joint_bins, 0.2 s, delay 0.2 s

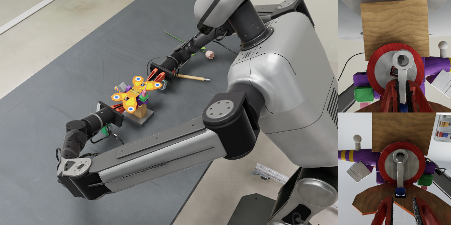R joints 3 140 -99 93 -46 45, 432 -99 111, 6 100 0, -99 6 -9, 18. L joints -13 145 -97 -61 39 -78, 446 66 113, -4 -94 -33, 99 -7 8, 7. Camera -115 694 983, 34 -58 -74, -86 -50 0

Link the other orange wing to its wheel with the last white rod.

128 128 128 128 128 128 49 129 128 126 121 129 134 0
